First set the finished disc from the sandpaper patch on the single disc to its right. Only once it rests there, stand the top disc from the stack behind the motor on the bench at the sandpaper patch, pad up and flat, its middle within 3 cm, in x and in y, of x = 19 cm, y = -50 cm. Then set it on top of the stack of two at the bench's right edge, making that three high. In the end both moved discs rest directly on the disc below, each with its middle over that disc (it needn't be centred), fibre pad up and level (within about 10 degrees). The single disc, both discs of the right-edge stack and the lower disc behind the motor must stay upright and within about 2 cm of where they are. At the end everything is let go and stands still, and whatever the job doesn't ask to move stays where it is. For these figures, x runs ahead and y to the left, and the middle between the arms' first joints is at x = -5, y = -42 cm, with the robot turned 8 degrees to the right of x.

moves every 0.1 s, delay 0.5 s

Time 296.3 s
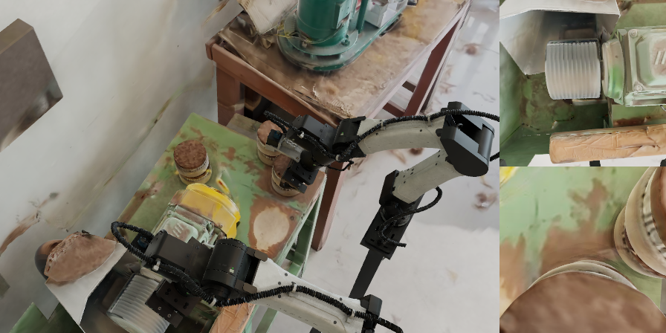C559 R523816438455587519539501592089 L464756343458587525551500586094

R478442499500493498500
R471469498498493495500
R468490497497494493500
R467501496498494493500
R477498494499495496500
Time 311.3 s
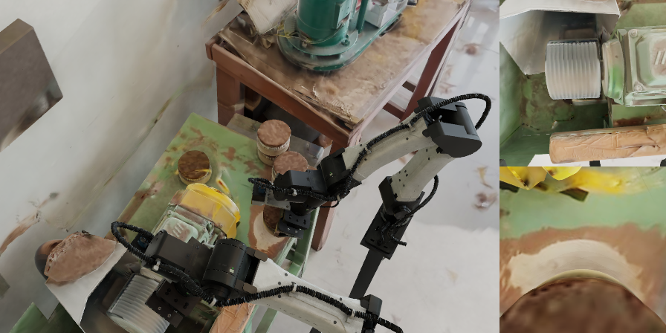C559 R516821407455589505512501599084 L464756343458587525551500586094

R493515503
R493512503501502502500
R493508503
R493506503
R494506503
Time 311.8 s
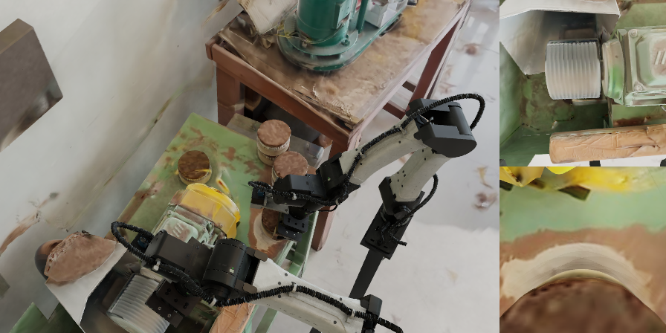C559 R515825407453588505512501599084 L464756343458587525551500586094

R495506503
R496507504
R497507504
R497507504
R497507504
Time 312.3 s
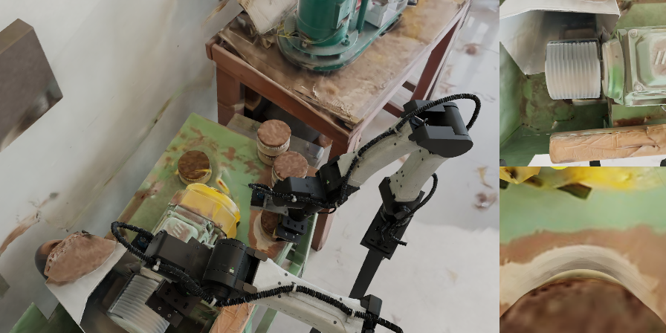C559 R514827407452588504512501599084 L464756343458587525551500586094

R497507504
R497507504
R497506504
R497504504
R497504504
R497504504
R497504504
R498504504
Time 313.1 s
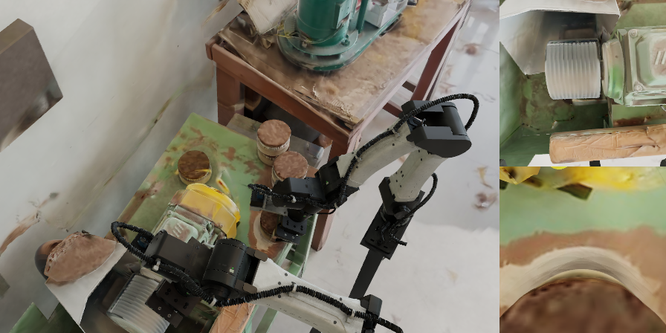C559 R514828407452588504512501599084 L464756343458587525551500586094

R498504504
R498504504
R498504504
R498504504
R498503503
R498502502
R499501502
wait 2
R500501500500501499514
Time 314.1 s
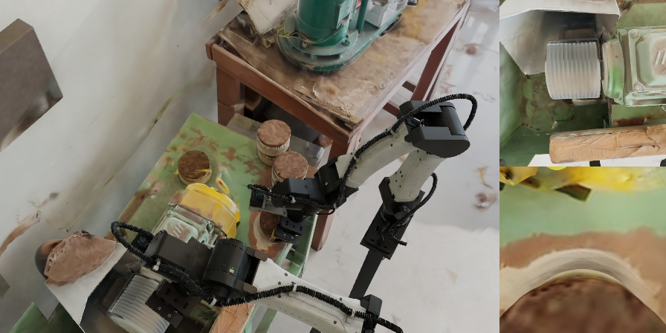C559 R514828407452587505512501599084 L464756343458587525551500586094

R500501499500501499510
R500501500500501499508
hold
hold
hold
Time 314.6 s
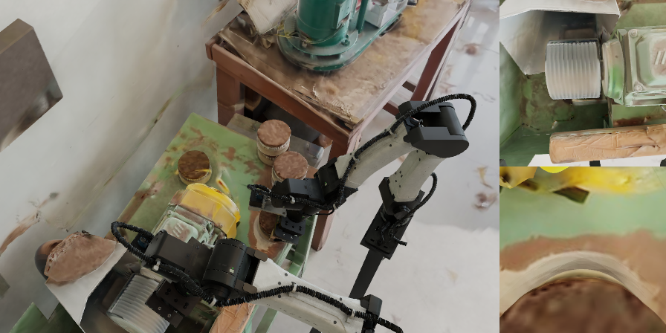C559 R513828408451587506513501599085 L464756343458587525551500586094

hold
hold
hold
hold
hold
hold
R499498499
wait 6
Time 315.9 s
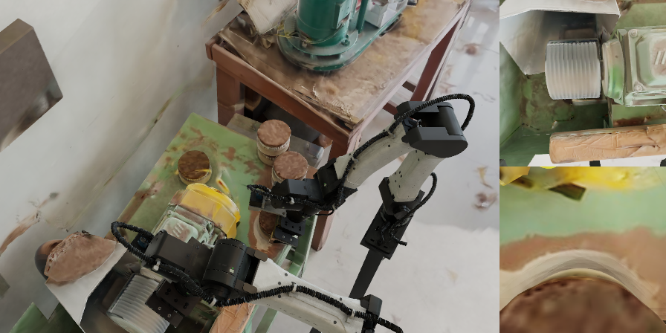C559 R514829408452588506514500599093 L464756343458587525551500586094

hold
hold
hold
hold
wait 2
R500500500500500500495
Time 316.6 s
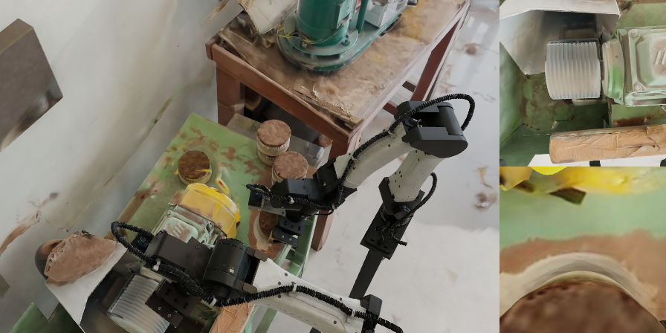C559 R513829408452588506514500599093 L464756343458587525551500586094

R500500500500500500495
R499500500500500501490
R499500500500500500490
R500488500500500500490
R499477500500500500490
R499457500500500501495
R499441500500500503495
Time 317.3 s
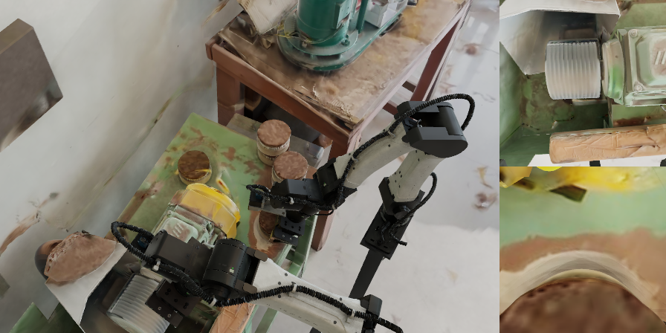C559 R513829408452588506514500599087 L464756343458587525551500586094

R501431501500500502495
R506432503500500500505
R510447513501500497500
R514461523501500495500
R514481520501499495500
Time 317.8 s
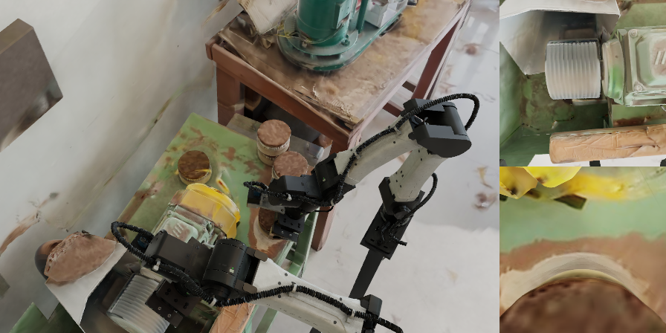C559 R513822407453588507514500599084 L464756343458587525551500586094

R512492511500498496500
R509496500499496498500
R505495499498496500500
R501493498498496502500
R499492497498497503500
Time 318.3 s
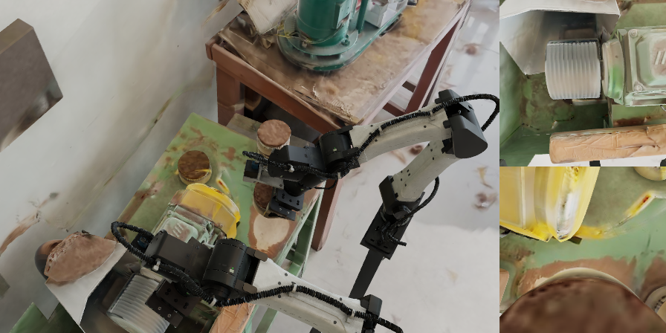C559 R510798411450586508516500599084 L464756343458587525551500586094

R499492498498497504500
R499491498498497504500
R499492498498497504500
R499492498498497504500
R499492498498497503500
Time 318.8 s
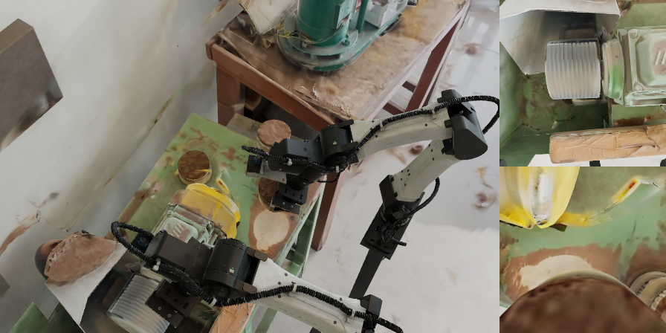C559 R513798413455589509516498599084 L464756343458587525551500586094

R499492498498498503500
R499492498498498503500
R498492498498498504500
R498492513498501504500
R497492528498504504500
R497492531498504504500
R497491533499504504500
R495491533499503504500
R494491539499505505500
R493492529499503505500
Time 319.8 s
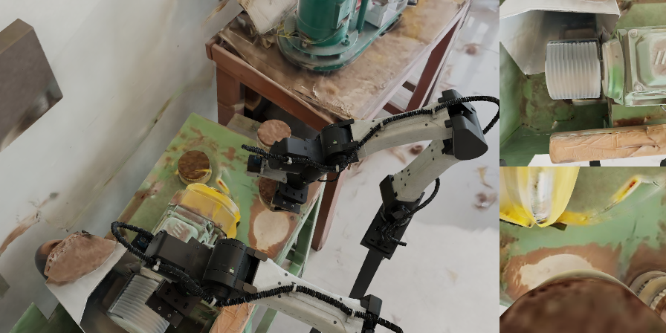C559 R513798415455589509517498598084 L464756343458587525551500586094

R492495529499502504500
R490494532499502504500
R489493542499505505500
R490492533500503506500
R489493531500502506500
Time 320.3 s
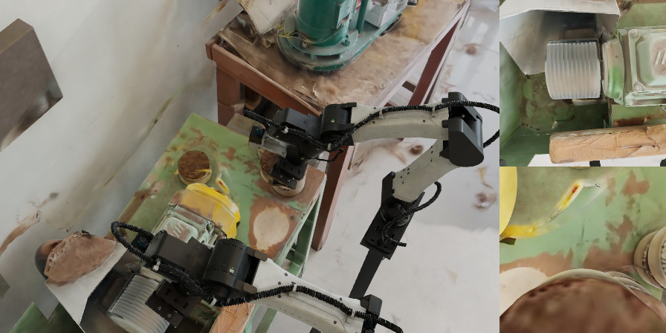C559 R515797431457589516531498595084 L464756343458587525551500586094

R488493534500502507500
R487493540500504507500
R488493532501503507500
R487498524501500507500
R487503518501499507500
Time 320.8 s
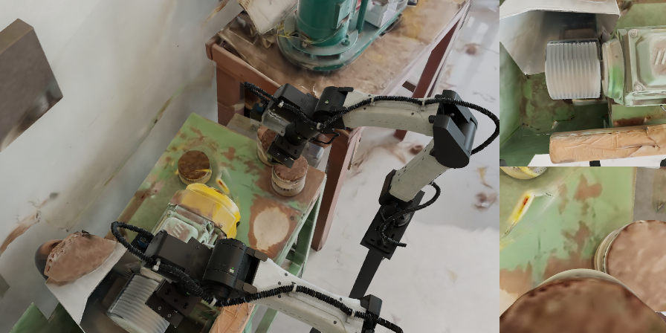C559 R515798445461590520541498591084 L464756343458587525551500586094

R488506519501500506500
R489507518501500506500
R490506513501499506500
R491507509501498506500
R492508505500497505500
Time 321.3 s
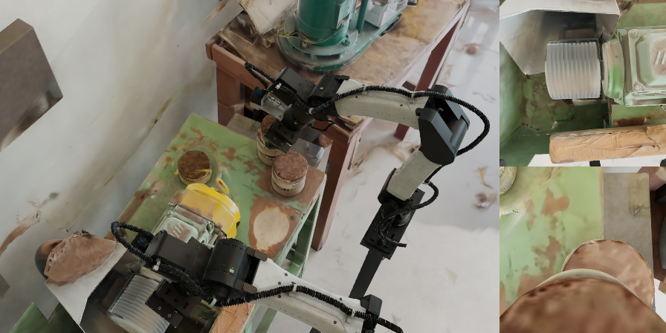C559 R515799456463590522548498588084 L464756343458587525551500586094

R494512503500497504500
R496515502499497503500
R497516502499497503500
R497513503499498504500
R496510503500498504500
